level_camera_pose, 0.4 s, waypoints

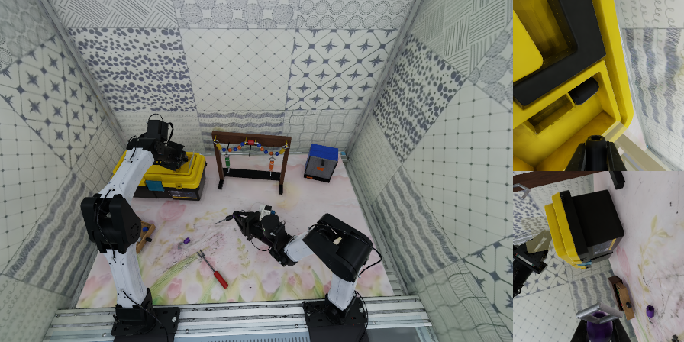R -61 757 407, -77 20 61, 2 96 -29, 16. L -287 670 618, 22 81 55, 32 -59 74, 16. Camera 876, 1 77 64, 100 -2 0
R485689352423520561502596471016 L428668404522581555532441574016

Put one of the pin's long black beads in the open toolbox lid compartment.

R485689352423520561501596471001 L428668405522581555532441574002
